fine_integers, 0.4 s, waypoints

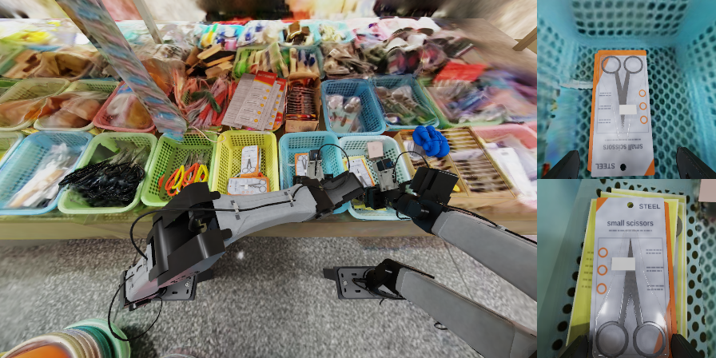R 280 -365 56, 64 7 -77, 19 -98 7, 63. L 312 -152 83, 76 -8 -65, -1 -99 10, 76. Camera 54 -11 575, 46 0 -89, -1 -100 -1
27975,-36500,5575,-29332,-3174,-10719,6308,31228,-15233,8271,27629,466,12677,7595

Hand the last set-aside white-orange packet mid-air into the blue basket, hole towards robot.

28032,-36268,6817,-29160,-3227,-11483,5578,31264,-15221,9131,27133,-1344,12353,7562
